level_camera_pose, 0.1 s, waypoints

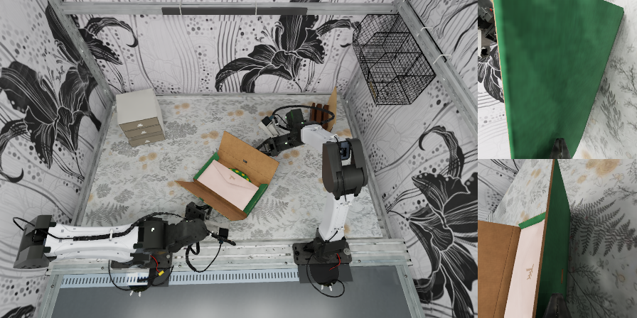R 86 839 523, -87 49 -3, 36 67 65, 0. L -86 802 280, 45 53 72, -19 84 -50, 0. Camera 936, 1 87 50, 100 -2 0
R521710381413549497536567565000 L479701320545553572481584450000

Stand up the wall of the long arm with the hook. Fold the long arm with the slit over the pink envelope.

R516704374413550504540563567000 L490692328553550568482585451000
